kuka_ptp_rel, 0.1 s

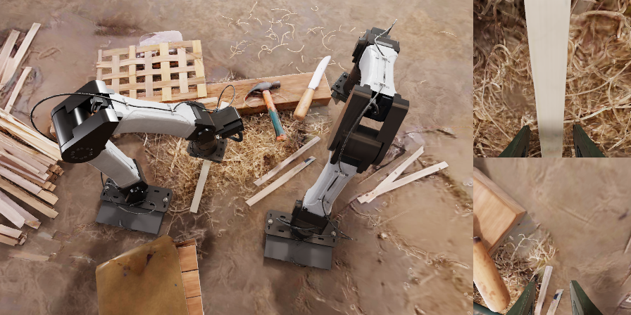R joints -10 106 88 -67 1 17, 361 -304 125, 9 -4 -100, -45 -89 -1, 36. L joints -54 85 44 -44 -8 -49, 163 61 36, 16 2 -99, -6 -100 -3, 44. Camera -203 -81 872, 41 7 -91, 20 -98 2

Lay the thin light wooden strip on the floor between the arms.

R: PTP_REL {A1 -2.26, A2 -1.21, A3 -1.48, A4 0.93, A5 0.10, A6 -0.80}
R: GRIP(35.5)
L: PTP_REL {A1 0.07, A2 0.00, A3 -0.02, A4 0.05, A5 0.10, A6 0.01}
L: GRIP(44.0)
